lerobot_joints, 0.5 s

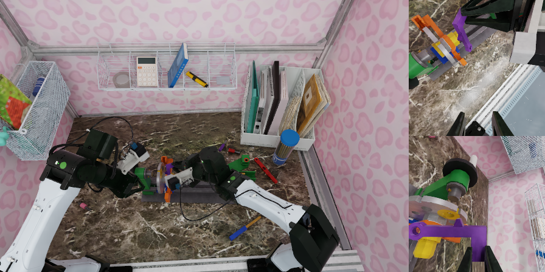R joints 41 85 59 3 -18 -70, 313 36 230, 45 81 -38, 57 7 82, 15. L joints -24 79 99 -89 23 12, 213 137 301, 13 -48 -87, -67 -68 28, 29. Camera -88 -45 979, 57 -3 -82, -5 -100 0
{"right_j1.pos": 40.8, "right_j2.pos": 85.3, "right_j3.pos": 58.8, "right_j4.pos": 3.2, "right_j5.pos": -18.1, "right_j6.pos": -70.4, "right_grip.pos": 16, "left_j1.pos": -24.2, "left_j2.pos": 79.4, "left_j3.pos": 99.1, "left_j4.pos": -89.1, "left_j5.pos": 22.7, "left_j6.pos": 12.0, "left_grip.pos": 31}

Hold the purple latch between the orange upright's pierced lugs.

{"right_j1.pos": 47.2, "right_j2.pos": 79.9, "right_j3.pos": 51.8, "right_j4.pos": 13.0, "right_j5.pos": -22.3, "right_j6.pos": -77.4, "right_grip.pos": 0, "left_j1.pos": -24.2, "left_j2.pos": 79.4, "left_j3.pos": 99.1, "left_j4.pos": -89.1, "left_j5.pos": 22.7, "left_j6.pos": 12.0, "left_grip.pos": 31}
